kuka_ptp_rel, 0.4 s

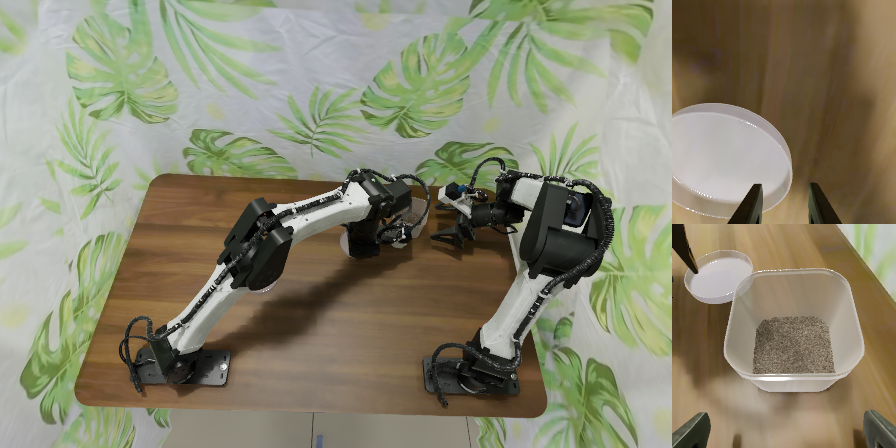R joints -16 116 71 -50 -54 -93, 362 -270 57, 17 79 -58, 97 -25 -5, 93. L joints -54 140 123 -74 0 30, 278 -71 34, -1 2 -100, -99 -11 1, 28. Camera -122 -2 835, 51 -1 -86, 3 -100 3

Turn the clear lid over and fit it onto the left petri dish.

R: PTP_REL {A1 -0.39, A2 -1.45, A3 1.96, A4 -2.03, A5 0.37, A6 0.52}
R: GRIP(94.0)
L: PTP_REL {A1 -0.02, A2 0.28, A3 -0.80, A4 0.45, A5 0.09, A6 -0.03}
L: GRIP(26.3)
